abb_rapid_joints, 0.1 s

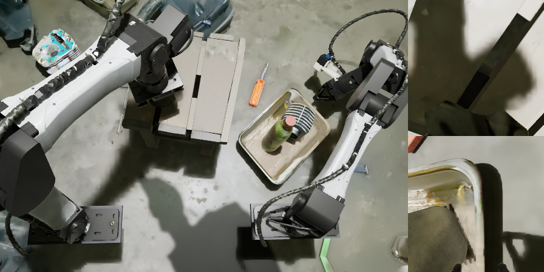R joints -33 174 136 -72 -24 -69, 400 -438 87, -5 51 -86, 51 -73 -46, 29. L joints -37 101 83 -66 -3 -59, 281 60 378, 10 -2 -99, 38 -92 6, 59. Camera -13 -9 1036, 28 -4 -96, -2 -100 4
T_ROB_R: MoveAbsJ [-32.9,174.2,135.8,-71.9,-23.9,-68.5], vmax, fine, tool0;
T_ROB_R: g_MoveTo 28.5;
T_ROB_L: MoveAbsJ [-37.0,100.8,82.7,-66.4,-2.8,-59.0], vmax, fine, tool0;
T_ROB_L: g_MoveTo 58.8;

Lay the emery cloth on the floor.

T_ROB_R: g_MoveTo 28.0;
T_ROB_L: MoveAbsJ [-31.9,92.9,75.8,-67.5,-4.8,-51.4], vmax, fine, tool0;
T_ROB_L: g_MoveTo 52.2;
